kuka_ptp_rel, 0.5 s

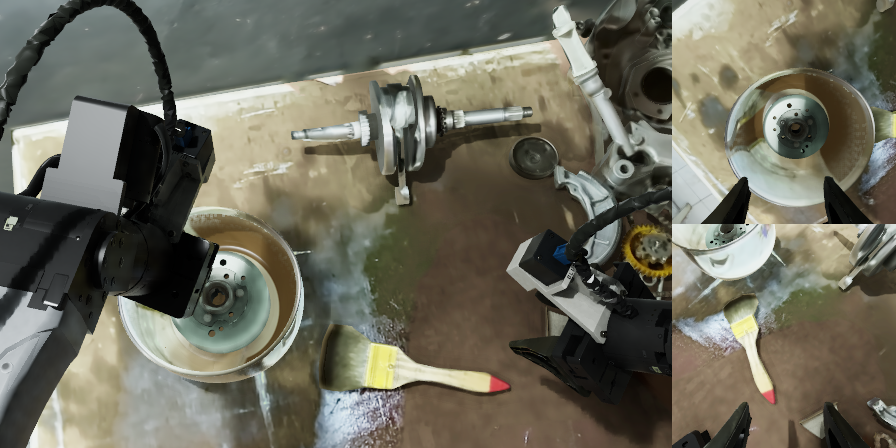R joints -15 57 40 -63 -38 -64, 186 -172 139, 30 56 -77, 81 -58 -10, 53. L joints -15 75 64 -63 4 10, 258 148 165, 24 -13 -96, -44 -90 1, 54. Camera 51 19 822, 33 -2 -94, -7 -100 0

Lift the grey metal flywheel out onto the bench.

R: PTP_REL {A1 5.50, A2 6.75, A3 -13.77, A4 16.57, A5 -3.36, A6 -9.42}
R: GRIP(46.1)
L: PTP_REL {A1 -3.61, A2 4.22, A3 -5.21, A4 6.27, A5 -1.44, A6 -3.65}
L: GRIP(53.3)
